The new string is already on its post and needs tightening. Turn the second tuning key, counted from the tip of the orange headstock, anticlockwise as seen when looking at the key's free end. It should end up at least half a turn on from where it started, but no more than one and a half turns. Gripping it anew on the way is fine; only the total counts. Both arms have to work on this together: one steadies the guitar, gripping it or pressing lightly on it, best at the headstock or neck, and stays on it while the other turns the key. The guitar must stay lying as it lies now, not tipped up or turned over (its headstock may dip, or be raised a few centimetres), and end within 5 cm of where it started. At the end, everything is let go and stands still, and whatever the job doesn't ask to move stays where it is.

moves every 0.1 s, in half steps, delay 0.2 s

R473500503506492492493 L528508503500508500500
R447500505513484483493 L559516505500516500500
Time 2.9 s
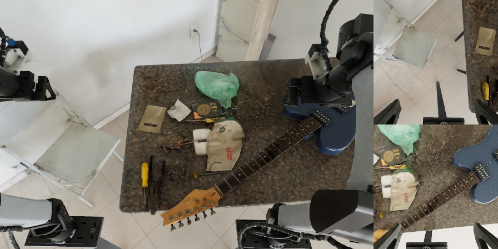C554 R574611343502590544600499498093 L396613348502590543600498500093

R442498505514482480500 L563518506500516500500
R442490503520484478493 L568518502502516499500
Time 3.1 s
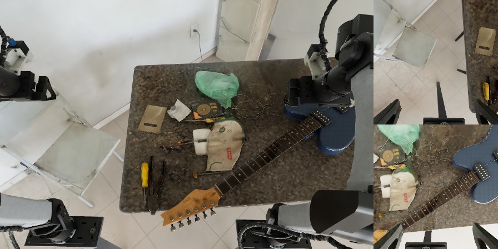C554 R570613343502590544600496503087 L399614348503591542600498495093

R448486507525488475493 L568514500504512501500
R454492507522490478500 L557514500504510501500
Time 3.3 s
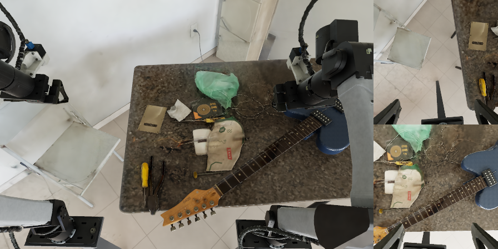C554 R564613342502588548599492510084 L406616349507591541599498488093

R451492506524490477493 L563516500504512501494
R451492504526492476493 L563520500503512501494
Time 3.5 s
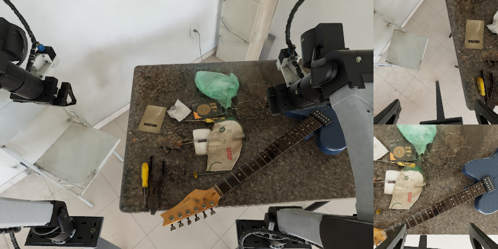C554 R557613342504586551597485518080 L413618348509591541598498482093

R456492502525494479500 L556518498503508501500
R455492498526492478493 L562518496504510499500
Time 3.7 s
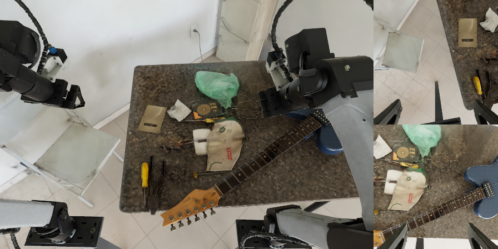C554 R553614341506583555595479522074 L417620349510591540598499478088

R455492498528494478493 L564520495504510499500
R459492497525494479500 L555518494504508499500
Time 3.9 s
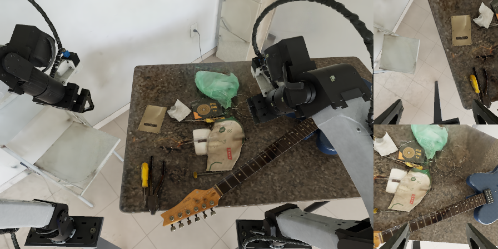C554 R548615341507580559592473527071 L423622348512591539596499473088

R458492493526492478493 L563518493504510499495
R456494489528492478493 L563520493504510501495
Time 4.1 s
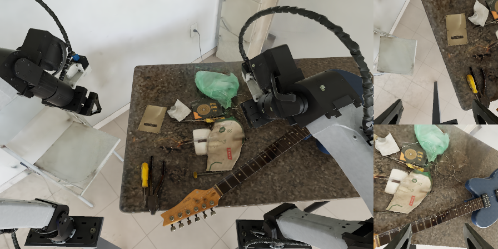C554 R541616339507578563588466533067 L429624347514591538595499468088

R462496488527494480500 L555520494504508501500
R461498486528494482493 L561522492502510499500
